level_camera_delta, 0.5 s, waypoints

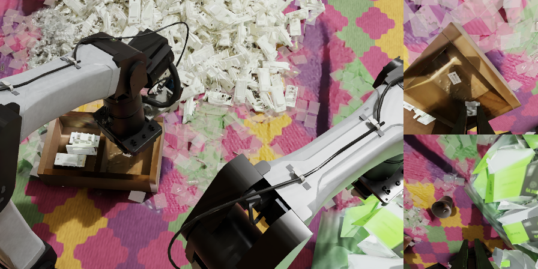R 225 688 279, -2 100 -1, 62 0 -78, 9. L -122 794 397, -2 100 -4, 72 -1 -69, 12. Camera 870, 0 88 47, 100 0 0

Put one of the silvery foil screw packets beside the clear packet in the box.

R500500500500500500499 L496499498502501499488
